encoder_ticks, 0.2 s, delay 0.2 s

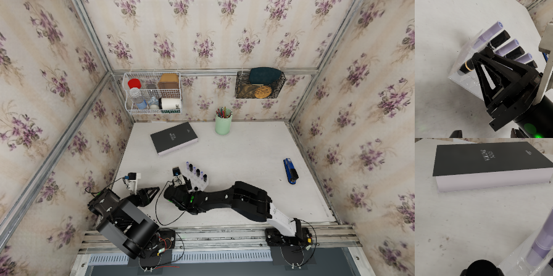R joints 76 135 90 11 54 28, 273 206 82, 91 26 -31, 28 -96 2, 19. L joints 56 70 33 -78 64 70, 177 299 135, 64 -67 -39, -29 -67 69, 35. Camera -135 70 879, 64 -2 -77, -2 -100 1
2907,3579,3067,2177,2666,2363,19,2683,2845,2418,1156,2773,2840,35

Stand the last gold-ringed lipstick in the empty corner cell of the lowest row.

2907,3596,3070,2174,2664,2369,12,2683,2845,2418,1156,2773,2840,35
